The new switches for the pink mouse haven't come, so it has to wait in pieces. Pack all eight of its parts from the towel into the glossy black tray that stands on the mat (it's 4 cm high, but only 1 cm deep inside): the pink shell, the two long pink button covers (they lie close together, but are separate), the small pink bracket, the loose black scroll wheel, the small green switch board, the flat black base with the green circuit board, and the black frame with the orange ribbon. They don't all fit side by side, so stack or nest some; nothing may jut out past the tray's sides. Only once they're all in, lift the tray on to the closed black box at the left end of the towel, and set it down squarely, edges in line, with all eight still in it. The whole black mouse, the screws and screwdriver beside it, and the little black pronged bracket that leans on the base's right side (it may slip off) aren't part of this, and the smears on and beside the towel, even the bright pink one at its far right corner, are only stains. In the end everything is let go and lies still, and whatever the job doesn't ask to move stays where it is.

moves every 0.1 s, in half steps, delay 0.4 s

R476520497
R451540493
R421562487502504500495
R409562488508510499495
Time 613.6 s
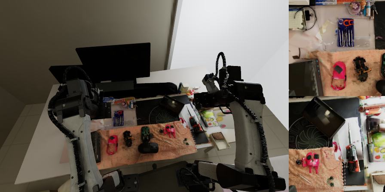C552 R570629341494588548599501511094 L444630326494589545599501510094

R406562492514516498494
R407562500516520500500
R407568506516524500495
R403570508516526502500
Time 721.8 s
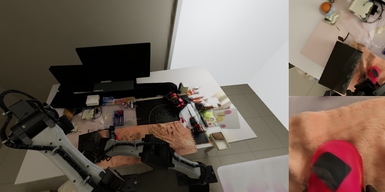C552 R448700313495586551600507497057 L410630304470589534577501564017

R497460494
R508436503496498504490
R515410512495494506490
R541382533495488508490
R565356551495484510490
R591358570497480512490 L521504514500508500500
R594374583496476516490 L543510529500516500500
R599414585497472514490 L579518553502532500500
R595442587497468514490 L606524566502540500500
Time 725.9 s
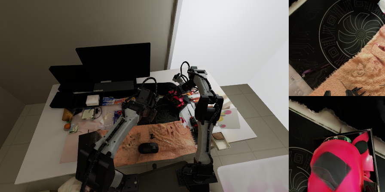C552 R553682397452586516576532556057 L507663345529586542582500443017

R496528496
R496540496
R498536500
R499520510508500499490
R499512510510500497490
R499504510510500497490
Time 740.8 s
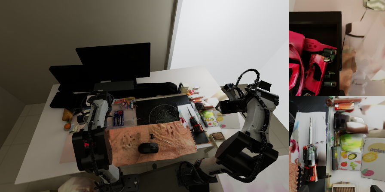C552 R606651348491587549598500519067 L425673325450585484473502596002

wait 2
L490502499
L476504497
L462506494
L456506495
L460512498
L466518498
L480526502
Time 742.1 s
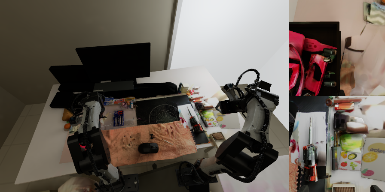C552 R606651348491587549598500519067 L415673323450585484471501596002

L502520500
L502520498
L502520498
L502516498
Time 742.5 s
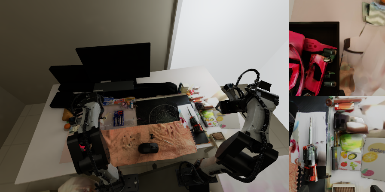C552 R606651348491587549598500519067 L415675324450585485472501596002

L502510500
L502506502
hold
hold
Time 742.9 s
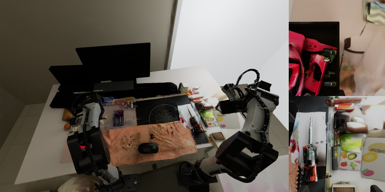C552 R606651348491587549598500519067 L415676323450585484473502596002

hold
hold
L502506498
L502512498
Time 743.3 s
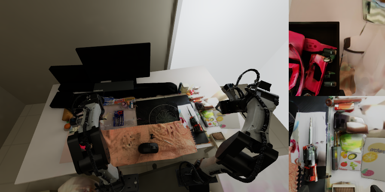C552 R606651348491587549598500519067 L415677324450585485473501596002

L502510498
L502506500
L500504502
L500504502
L500504502
hold
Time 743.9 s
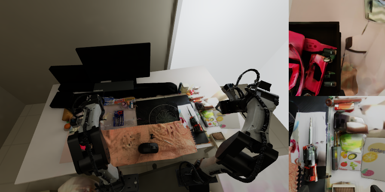C552 R606651348491587549598500519067 L415678323450585484473502596002

L500502502500500500514
L500502502500500500514
L500502502500500500511
hold
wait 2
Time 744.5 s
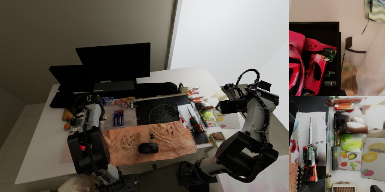C552 R606651348491587549598500519067 L415678323450585485473502596014

L502482500
L502460500
L500428500
L500400502
L495382506
L496376504
L494392497492500497500
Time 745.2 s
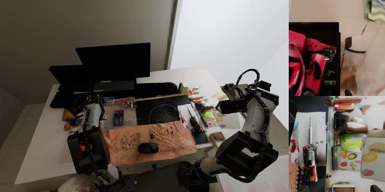C552 R606651348491587549598500519067 L415675324450585485473502596015

L495420493487498495500
L500468484483498492500
L502494482483500492500
L504504482485500492500
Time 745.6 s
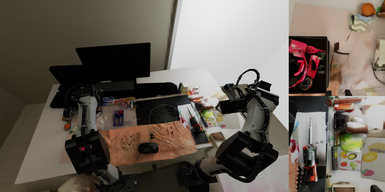C552 R606651348491587549598500519067 L413655329448585492474493596015

L503502488488500495500
L501502494492500495500
L500502496494500497500
hold
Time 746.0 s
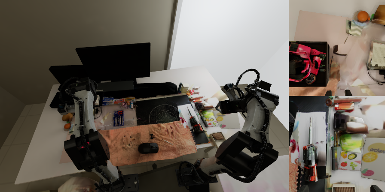C552 R606651348491587549598500519067 L413650328449585488473498596015

hold
hold
hold
hold
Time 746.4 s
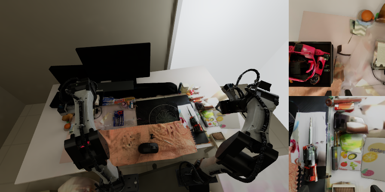C552 R606651348491587549598500519067 L413651327450585485473501596015

hold
hold
hold
hold
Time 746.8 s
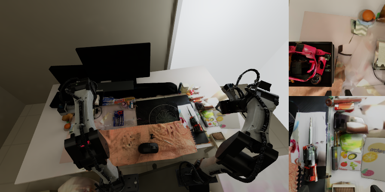C552 R606651348491587549598500519067 L413651327450585485473502596015

hold
hold
hold
hold
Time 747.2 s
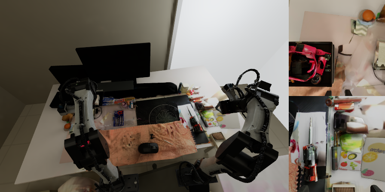C552 R606651348491587549598500519067 L413651327450585485473502596015

hold
hold
hold
hold
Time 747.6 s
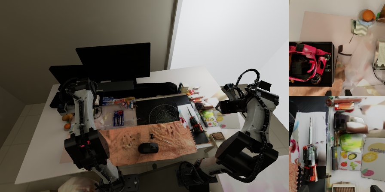C552 R606651348491587549598500519067 L413651327450585485473502596015

done
